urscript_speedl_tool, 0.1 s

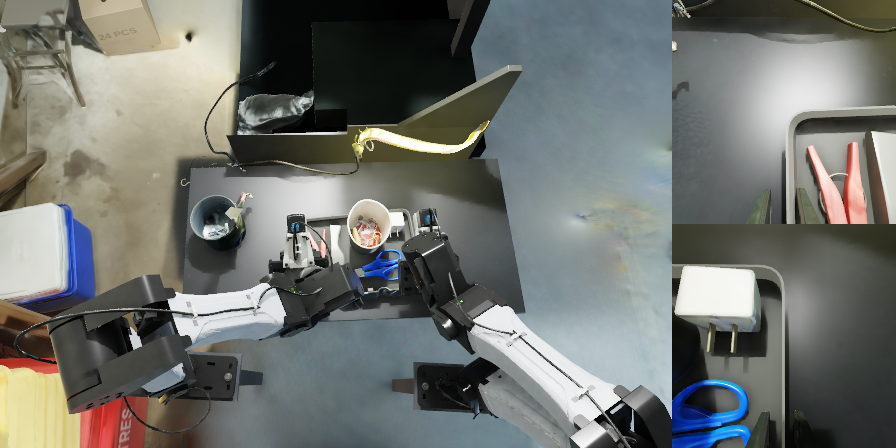R 163 847 219, -6 82 57, 99 0 11, 16. L -57 846 234, -7 67 74, 100 1 8, 17. Camera 876, 1 95 32, 100 -1 0

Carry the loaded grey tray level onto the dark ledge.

speedl(in_tool([-0.011, -0.007, -0.003, -0.01, 0.00, -0.03]), a=5) # right
rq_move(210) # right
speedl(in_tool([0.004, 0.003, 0.000, 0.00, 0.00, 0.00]), a=5) # left
rq_move(210) # left
